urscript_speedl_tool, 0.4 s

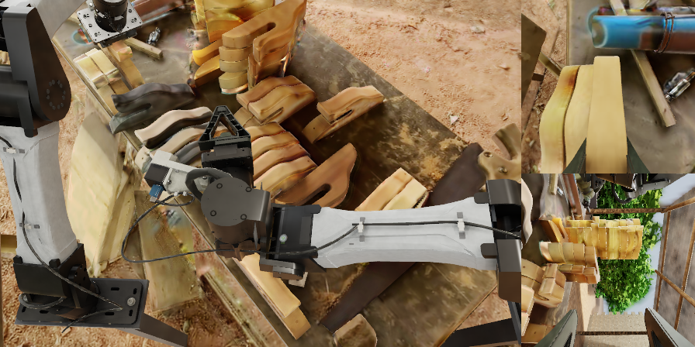R -63 455 326, -14 0 99, 1 -100 0, 63. L -327 554 625, -38 87 33, 78 11 62, 28. Camera 657, -2 88 47, 100 2 0

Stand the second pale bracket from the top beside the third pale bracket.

speedl(in_tool([0.001, 0.001, 0.001, 0.00, 0.00, 0.01]), a=5) # right
rq_move(80) # right
speedl(in_tool([-0.015, 0.001, 0.023, 0.05, -0.04, 0.03]), a=5) # left
rq_move(255) # left
